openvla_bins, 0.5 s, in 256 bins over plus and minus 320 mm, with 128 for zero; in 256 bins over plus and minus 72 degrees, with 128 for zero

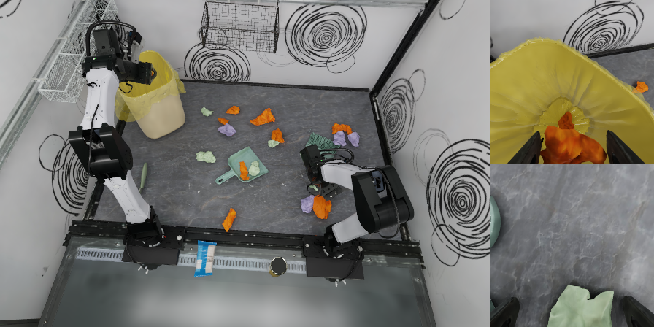R 309 73 1018, 42 19 89, 47 79 -39, 92. L -344 -317 920, 20 -28 94, 97 22 -13, 55. Camera 945, 1 -48 -88

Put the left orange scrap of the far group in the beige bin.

128 128 128 128 128 128 253 128 129 128 128 128 127 40
